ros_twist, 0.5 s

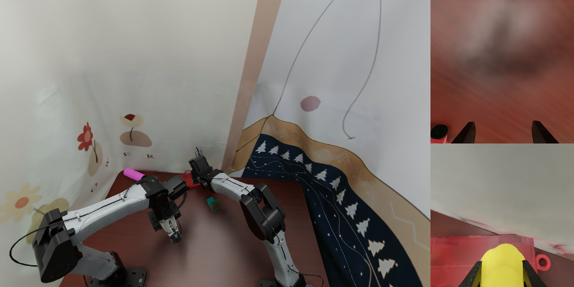R 451 55 85, 67 25 -70, 34 -94 -1, 38. L 179 150 123, -1 1 -100, -64 77 1, 55. Camera -94 -54 865, 69 5 -72, 7 -100 1

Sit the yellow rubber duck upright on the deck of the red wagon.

right_twist: {linear: {x: 0.000, y: 0.000, z: 0.000}, angular: {x: 0.00, y: 0.02, z: 0.00}}
right_gripper: {position: 0.031}
left_twist: {linear: {x: 0.000, y: 0.000, z: 0.000}, angular: {x: 0.00, y: 0.00, z: 0.00}}
left_gripper: {position: 0.056}
